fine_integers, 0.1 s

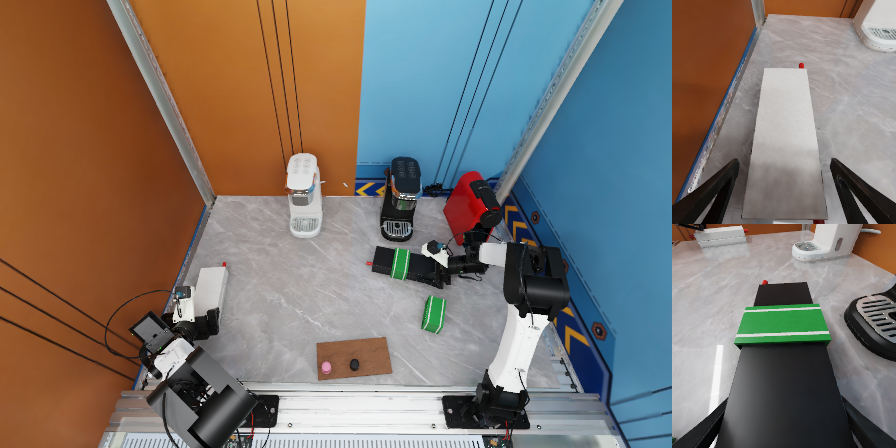R 402 -217 25, 21 82 -53, 97 -26 -1, 81. L 232 453 59, 79 6 -62, 8 -100 0, 94. Camera -123 59 877, 64 1 -76, 1 -100 0
40194,-21683,2540,-18479,-14088,-10111,8089,23179,45289,5890,-27936,-1085,-13611,9402

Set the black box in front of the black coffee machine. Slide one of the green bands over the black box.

40387,-21960,2273,-18647,-14291,-10074,9452,23184,45278,5256,-27950,-1093,-13576,9480
